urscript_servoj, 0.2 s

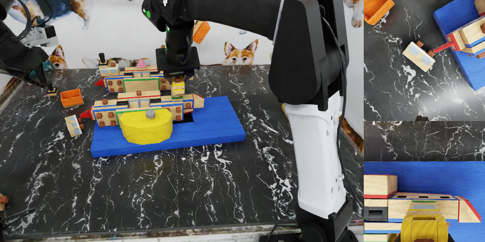R joints 36 116 112 -67 11 31, 393 -53 163, 37 4 -93, 9 -100 -1, 32. L joints 1 93 91 -72 10 23, 345 278 196, 27 -17 -95, -41 -91 5, 0. Camera -158 -35 505, 74 -4 -67, -6 -100 0
servoj([0.6201, 2.0243, 1.9631, -1.1658, 0.1910, 0.5353]) # right
rq_move(168) # right
servoj([0.0190, 1.6241, 1.5929, -1.2629, 0.1690, 0.4096]) # left
rq_move(255) # left

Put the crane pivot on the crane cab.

servoj([0.6189, 2.0251, 1.9643, -1.1758, 0.1826, 0.5367]) # right
rq_move(113) # right
